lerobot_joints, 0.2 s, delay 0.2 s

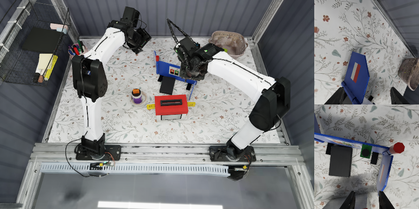R joints 40 93 85 -61 19 46, 317 -111 178, 45 -3 -89, -15 -99 -4, 29. L joints -18 121 114 -46 12 -59, 511 100 174, 49 -37 -79, 43 -68 59, 60. Camera -196 23 840, 47 2 -88, 1 -100 -1
{"right_j1.pos": 40.2, "right_j2.pos": 93.3, "right_j3.pos": 84.6, "right_j4.pos": -61.3, "right_j5.pos": 18.9, "right_j6.pos": 45.8, "right_grip.pos": 32, "left_j1.pos": -18.4, "left_j2.pos": 120.8, "left_j3.pos": 113.7, "left_j4.pos": -46.5, "left_j5.pos": 11.8, "left_j6.pos": -58.7, "left_grip.pos": 66}

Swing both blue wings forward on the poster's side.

{"right_j1.pos": 42.5, "right_j2.pos": 90.1, "right_j3.pos": 74.2, "right_j4.pos": -59.0, "right_j5.pos": 28.6, "right_j6.pos": 58.6, "right_grip.pos": 33, "left_j1.pos": -19.1, "left_j2.pos": 121.8, "left_j3.pos": 113.2, "left_j4.pos": -46.5, "left_j5.pos": 8.8, "left_j6.pos": -61.2, "left_grip.pos": 66}
